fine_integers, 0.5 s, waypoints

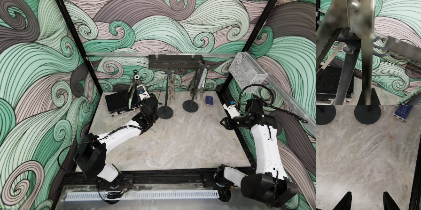R 257 -331 241, 54 16 -83, 27 -96 0, 44. L 398 132 344, 97 25 0, 23 -91 33, 6. Camera -147 74 865, 65 -2 -76, -2 -100 1
25685,-33149,24113,-28984,-4021,-8885,4374,39830,13165,34417,20873,6307,21756,579

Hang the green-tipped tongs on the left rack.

25693,-33158,24118,-28987,-4028,-8911,4454,40135,13005,32853,20846,6176,21726,0
